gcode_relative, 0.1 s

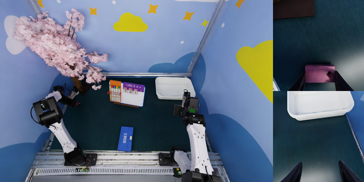R 264 -356 212, 65 -13 -75, -20 -98 0, 63. L 431 477 19, 36 -18 -91, -41 -91 2, 49. Camera -135 -51 894, 63 -1 -78, 0 -100 1

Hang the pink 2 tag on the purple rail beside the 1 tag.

T1 G91 G1 X0.0 Y0.0 Z0.0 A0.0 B0.0 C0.0 S63.7
T2 G91 G1 X0.1 Y0.1 Z6.9 A0.0 B0.0 C0.0 S7.8
